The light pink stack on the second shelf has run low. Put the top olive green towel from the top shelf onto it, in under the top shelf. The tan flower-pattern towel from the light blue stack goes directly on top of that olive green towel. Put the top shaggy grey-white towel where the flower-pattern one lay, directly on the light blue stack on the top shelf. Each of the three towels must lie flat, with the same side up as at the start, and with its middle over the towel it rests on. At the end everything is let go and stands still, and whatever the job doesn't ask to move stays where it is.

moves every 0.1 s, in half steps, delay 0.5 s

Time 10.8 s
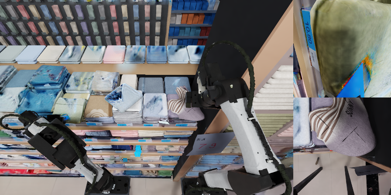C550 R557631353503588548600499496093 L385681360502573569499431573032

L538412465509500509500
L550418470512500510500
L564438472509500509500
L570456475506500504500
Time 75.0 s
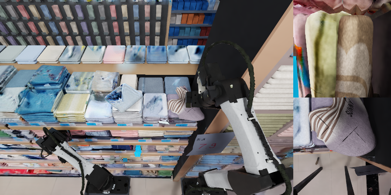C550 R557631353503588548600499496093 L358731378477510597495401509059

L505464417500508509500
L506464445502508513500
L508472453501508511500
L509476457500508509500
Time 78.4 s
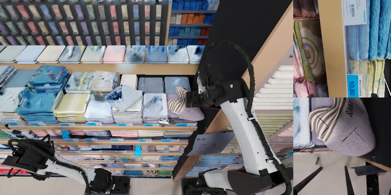C550 R557631353503588548600499496093 L359694342481521596509403523054

L632446511456558559500
L647450519454568568500
L651448519454570577500
L646442517454572582500
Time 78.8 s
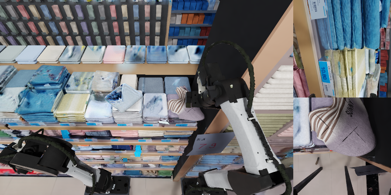C550 R557631353503588548600499496093 L365676339483537591512409539054

L640442514455570584500
L637444513456568585500
L634456512456566585500
L630466512454564586500
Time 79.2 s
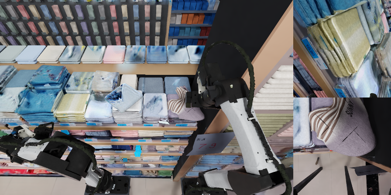C550 R557631353503588548600499496093 L386663343495550586555429544054

L621482517456550576500
L612494521457534569500
L606510527459518566500
L596514534464510566500
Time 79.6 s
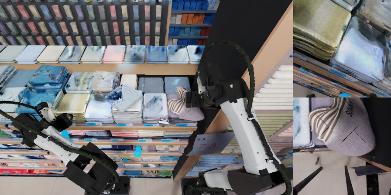C550 R557631353503588548600499496093 L410651348501563578593471522054

L587514539471502566500
L580514547474498567500
L583512552479496569500
L585508553482498570500
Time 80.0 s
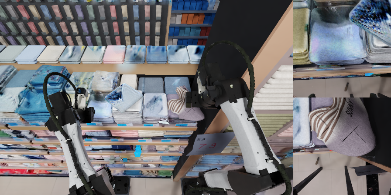C550 R557631353503588548600499496093 L437648354501576565599510487054

L588504554484502569500
L593504554485504568500
L596504552485508568500
L600506550484512569500
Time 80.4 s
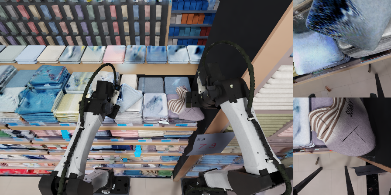C550 R557631353503588548600499496093 L460652361486583554587536466054

L555502528489506553500
L508498507494498537500
L474490489499494525500
L472482494503492519500
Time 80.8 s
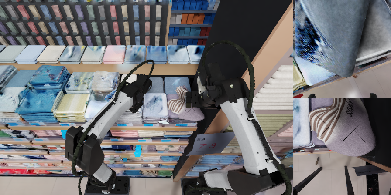C550 R557631353503588548600499496093 L481654372467581549568556452054

L482484500505492513500
L486486503505494511500
L490492503505494509500
L494504501501498506500
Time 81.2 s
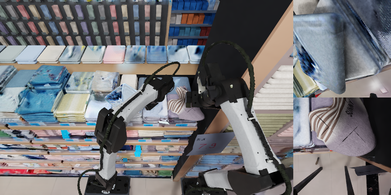C550 R557631353503588548600499496093 L491656375456577546553563444054

L498506501
L503508501
L503508501
L503508501
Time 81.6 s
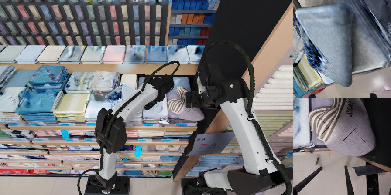C550 R557631353503588548600499496093 L489653375453574547553567447054

L503506501
L502504499
L502504499
L499504498
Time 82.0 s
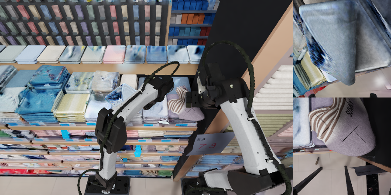C550 R557631353503588548600499496093 L489653375451573547552568448054

L499504498
hold
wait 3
L486520512501500502500
L468542525
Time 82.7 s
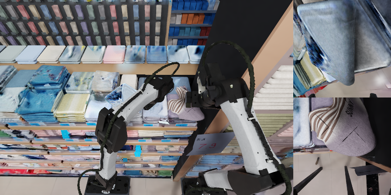C550 R557631353503588548600499496093 L489654375451574546551568447054

L455552534504500503500
L454538542509500500500
L466518544515502494500
L476500541519502493500
L482492536517502494500
L486486530515502494500
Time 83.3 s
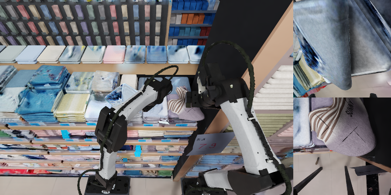C550 R557631353503588548600499496093 L484663376447574542549567444054

L488486524513500495500
L488486520512500496500
L486490516510500497500
L485494514507500496500
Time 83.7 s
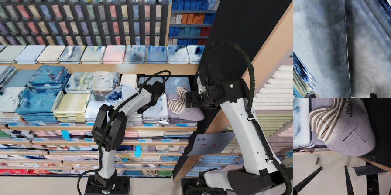C550 R557631353503588548600499496093 L479670381447573543549568445054

L484498513507498496500
L482502514504498495500
L487504509
L489504505
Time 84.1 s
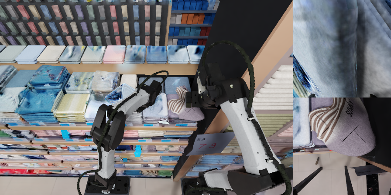C550 R557631353503588548600499496093 L478671383448572546548569446053

L492504502
L492502502
L494502501
L494502501
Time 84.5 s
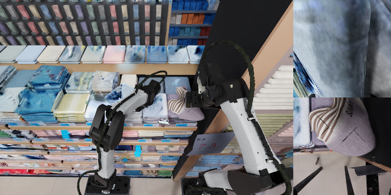C550 R557631353503588548600499496093 L476671385448571548548570448053

L496504497
L498504496
L498502496
L498502496
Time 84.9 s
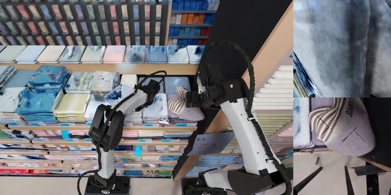C550 R557631353503588548600499496093 L476671386448571548549571449053

L498502496
L498502496
hold
hold
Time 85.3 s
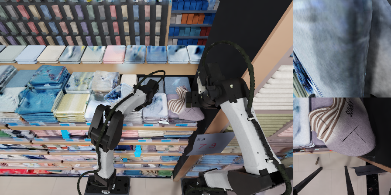C550 R557631353503588548600499496093 L476671386449571548550570449053

hold
L502506495498500501482
L505510493498500501482
L506508495501500502491
L510506497503500501484
L512510496503500501485
L515512494503500501491
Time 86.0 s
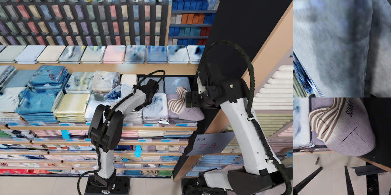C550 R557631353503588548600499496093 L476672386450572548550569449045

L515512494502500499477
L515512494501500497477
L516512496500502496483
L516512496498502496485
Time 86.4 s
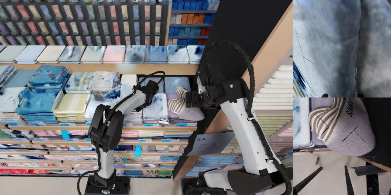C550 R557631353503588548600499496093 L475672385448571547549570449024

L516512496498502496486
L518512495498502496486
L514510497
L514510497498502496487
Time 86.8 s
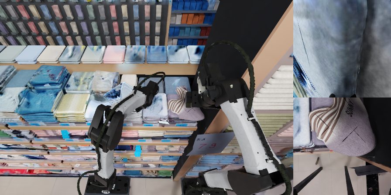C550 R557631353503588548600499496093 L475673385447570548549571450015

L514510497496504497487
L513510498497504499487
L510510497
L508510498
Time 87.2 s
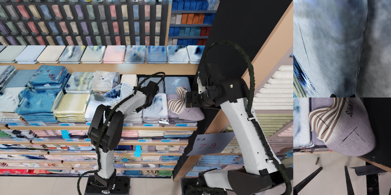C550 R557631353503588548600499496093 L475673385447570548550572451014

L505510497
L505510497
L505510497
L505508497
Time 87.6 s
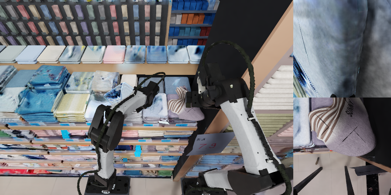C550 R557631353503588548600499496093 L475673385447570549550572451014

L504508498
L504508498
L504508498
L504508498
L504508498
L504508498
L502506499
L502506499
L502506499
L502506499
L502506499
L502506499
L502506499
L502506499
L502506499
L502506499
L501468502
L499428503
L493392508500504500492
L483362511510506506492
L472338515523516515492
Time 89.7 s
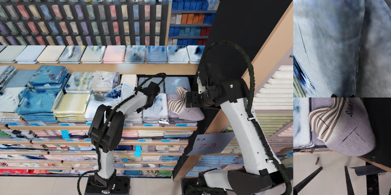C550 R557631353503588548600499496093 L476673384447570549549572451013

L500500500500500500492
L500500500500500500492
L496498505504494503492
L487460518516494505492
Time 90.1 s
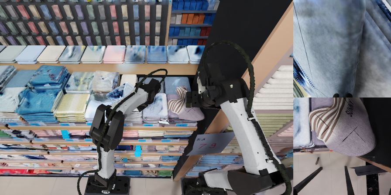C550 R557631353503588548600499496093 L480668383454577544550563441009

L454384537542484512492
L426318553566474520492
L427286555570490523492
L432268548573506523492
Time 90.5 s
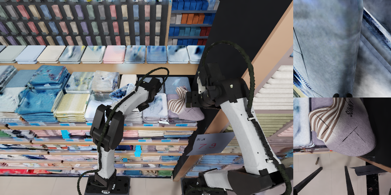C550 R557631353503588548600499496093 L482672381458582539547557433009

L423278533566520523492
L418290524562528520492
L394326516554530517492
L380352512549532513492
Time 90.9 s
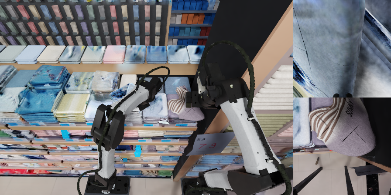C550 R557631353503588548600499496093 L482665384457578545546562437009

L372368509546536510492
L374368508547538509492
L374374508549538508492
L371384508549538508492
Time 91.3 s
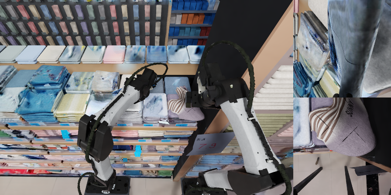C550 R557631353503588548600499496093 L475647385466569564532572439009

L363402505550534510492
L359414505548530511492
L361420504548530514492
L361418504548530516492
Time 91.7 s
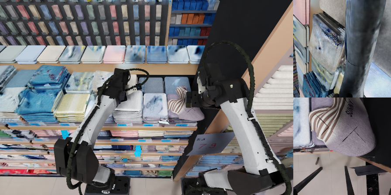C550 R557631353503588548600499496093 L457643383483567573521574437009

L403416509544522520492
L447420511536514522492
L480418510532506522492
L480416508529496521492
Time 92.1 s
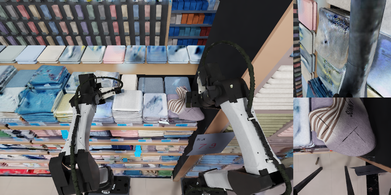C550 R557631353503588548600499496093 L435645382499562579517578439009

L469422505526490520492
L464426505524486521492
L467430501522486520492
L470438499518486518492
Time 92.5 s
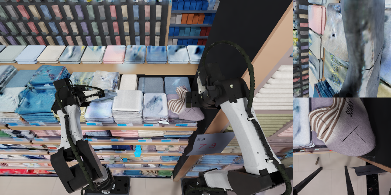C550 R557631353503588548600499496093 L426644382511554583511583445009

L475454499513486512492
L479472502506490508492
L483490502502492504492
L489498501
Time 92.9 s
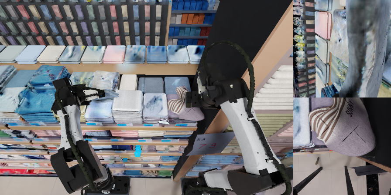C550 R557631353503588548600499496093 L426640383511550586508586450009

L496504500
hold
L501504502
hold
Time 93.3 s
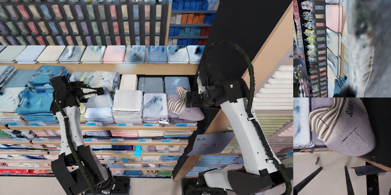C550 R557631353503588548600499496093 L424634383504545589504589455009

hold
hold
hold
hold
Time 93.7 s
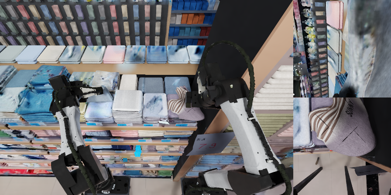C550 R557631353503588548600499496093 L423634383502545589504589455009

hold
hold
hold
hold
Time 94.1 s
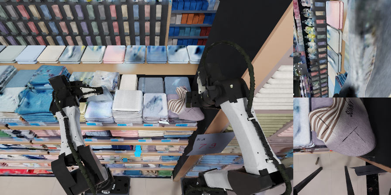C550 R557631353503588548600499496093 L423634383502545589505589455009

hold
hold
hold
hold
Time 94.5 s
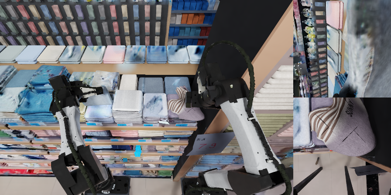C550 R557631353503588548600499496093 L423634383502545589505589455009

hold
hold
hold
hold
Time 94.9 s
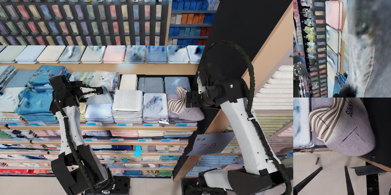C550 R557631353503588548600499496093 L423634383502545589505589455009

hold
hold
hold
hold
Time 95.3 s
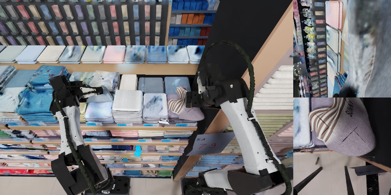C550 R557631353503588548600499496093 L423634383502545589505589455009

hold
hold
hold
hold
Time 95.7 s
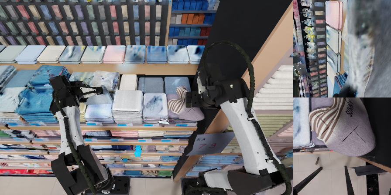C550 R557631353503588548600499496093 L423634383502545589505589455009

hold
hold
hold
hold
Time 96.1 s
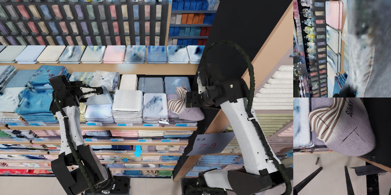C550 R557631353503588548600499496093 L423634383503545589505589455009

hold
hold
hold
hold
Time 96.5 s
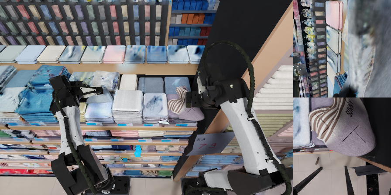C550 R557631353503588548600499496093 L423634383503545589505589455009

hold
hold
hold
hold
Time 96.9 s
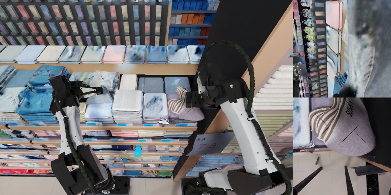C550 R557631353503588548600499496093 L423634383503545589505589455009

hold
hold
hold
hold
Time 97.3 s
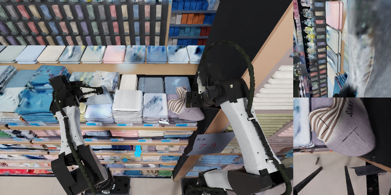C550 R557631353503588548600499496093 L423634383503545589505589455009

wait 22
L502514526496502502492
L502528553491502505492
L500528549491502505492
L501536555490500507492
L498534557492500511492
L498540535493500513492
